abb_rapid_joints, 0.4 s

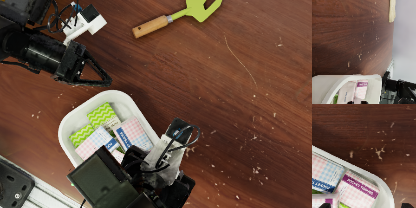R joints 70 96 78 -61 27 68, 183 -7 139, 46 -2 -89, 0 -100 2, 62. L joints 2 88 43 -29 64 -12, 272 165 110, 15 -89 -42, 0 -43 90, 5. Camera 157 -6 760, 18 10 -98, 49 -87 0
T_ROB_R: MoveAbsJ [70.3,96.4,77.6,-61.0,26.8,67.6], vmax, fine, tool0;
T_ROB_R: g_MoveTo 61.7;
T_ROB_L: MoveAbsJ [2.5,87.8,43.0,-29.4,64.3,-12.1], vmax, fine, tool0;
T_ROB_L: g_MoveTo 5.1;

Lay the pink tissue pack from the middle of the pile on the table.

T_ROB_R: MoveAbsJ [73.7,105.0,89.5,-69.5,20.3,72.8], vmax, fine, tool0;
T_ROB_R: g_MoveTo 61.3;
T_ROB_L: MoveAbsJ [2.3,88.1,44.1,-31.4,67.2,-10.9], vmax, fine, tool0;
T_ROB_L: g_MoveTo 4.0;
